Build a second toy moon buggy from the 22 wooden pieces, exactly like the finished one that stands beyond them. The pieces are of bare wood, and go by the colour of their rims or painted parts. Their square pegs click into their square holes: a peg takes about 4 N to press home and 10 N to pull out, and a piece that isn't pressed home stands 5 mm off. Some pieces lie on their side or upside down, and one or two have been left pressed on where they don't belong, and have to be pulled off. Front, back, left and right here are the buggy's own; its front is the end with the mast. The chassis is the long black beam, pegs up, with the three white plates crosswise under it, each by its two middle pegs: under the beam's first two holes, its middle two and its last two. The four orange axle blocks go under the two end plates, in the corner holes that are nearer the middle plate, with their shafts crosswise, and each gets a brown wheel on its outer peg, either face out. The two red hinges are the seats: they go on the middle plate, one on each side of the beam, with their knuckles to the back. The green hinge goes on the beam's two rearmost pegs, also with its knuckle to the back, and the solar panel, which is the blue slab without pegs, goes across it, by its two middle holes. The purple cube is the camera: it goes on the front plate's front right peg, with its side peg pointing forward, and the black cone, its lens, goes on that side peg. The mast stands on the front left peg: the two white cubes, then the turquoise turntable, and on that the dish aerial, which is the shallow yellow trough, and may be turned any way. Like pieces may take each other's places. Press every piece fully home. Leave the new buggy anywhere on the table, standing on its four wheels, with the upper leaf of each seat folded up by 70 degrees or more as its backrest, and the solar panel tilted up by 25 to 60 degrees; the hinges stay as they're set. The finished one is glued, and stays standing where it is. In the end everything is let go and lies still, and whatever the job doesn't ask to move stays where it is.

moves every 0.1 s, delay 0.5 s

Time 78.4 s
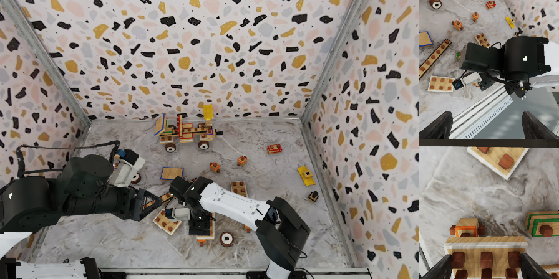C550 R483706326495600501501499600077 L456634317562571535577455455077

R502501501501499498490
R503504500501499497490
R503503500500499497490
R502503500
R501503499
R501502499
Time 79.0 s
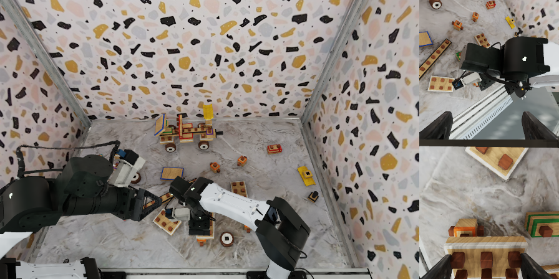C550 R483706327495600502501498600077 L456634317562571535577455455077

hold
hold
hold
hold
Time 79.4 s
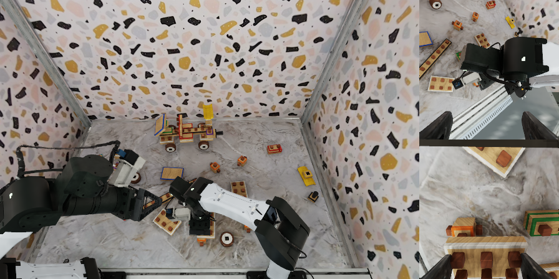C550 R483707327496600502501498600077 L456634317562571535577455455077

hold
hold
hold
R499498499
R497497498500500501490
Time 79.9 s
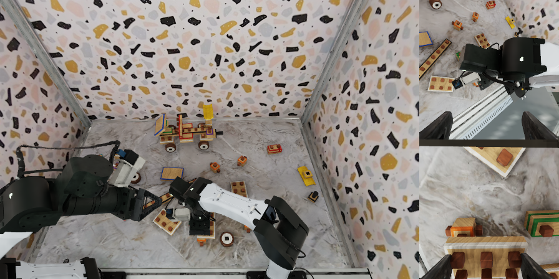C550 R484707327497600502501498600077 L456634317562571535577455455077

R497497498
R498497499
R498497500
R498497501
R498497501
R498497501
R498497501
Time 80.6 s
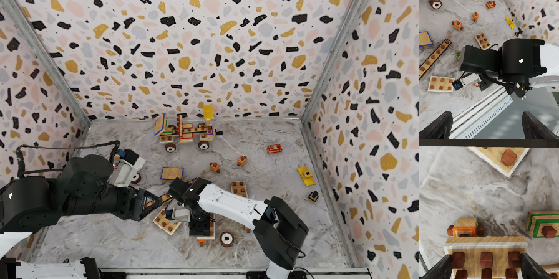C550 R483707326497600502500498600077 L456634317562571535577455455077

R498497501
R498497501
R498497501
R498497500
R499498500
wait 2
R501507499499500498490
R502514499497500495490
R502514499497500495490
